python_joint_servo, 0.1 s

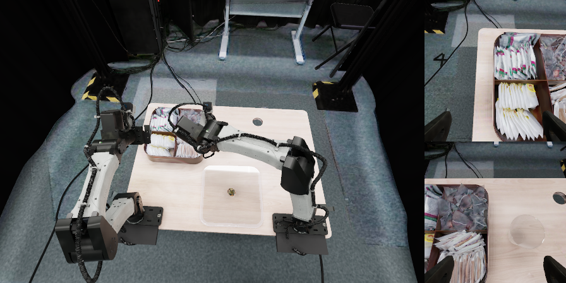R joints 66 114 101 -55 44 58, 292 52 184, 74 -5 -67, -3 -100 3, 93. L joints 8 52 40 -32 8 4, 283 323 170, 72 -5 -69, -2 -100 6, 94. Camera -186 20 909, 51 2 -86, 5 -100 1
right.servo_j([1.147, 1.986, 1.756, -0.965, 0.774, 1.007])
right.gripper.move(0.093)
left.servo_j([0.135, 0.906, 0.701, -0.564, 0.148, 0.062])
left.gripper.move(0.094)

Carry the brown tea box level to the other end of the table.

finish()
